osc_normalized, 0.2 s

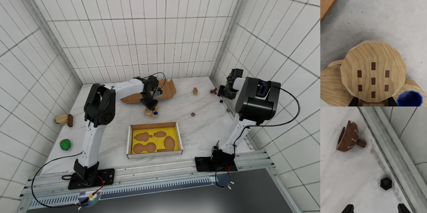R 406 -501 87, 52 -23 -82, -46 -89 -4, 46. L 377 -4 46, 15 -16 -98, -74 -68 0, 28. Camera -164 -1 675, 66 -7 -75, -11 -99 0

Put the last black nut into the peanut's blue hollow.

[0.000, 0.003, 0.001, 0.000, 0.000, 0.000, -0.01, -0.003, 0.001, -0.007, 0.009, 0.007, 0.000, 0.63]
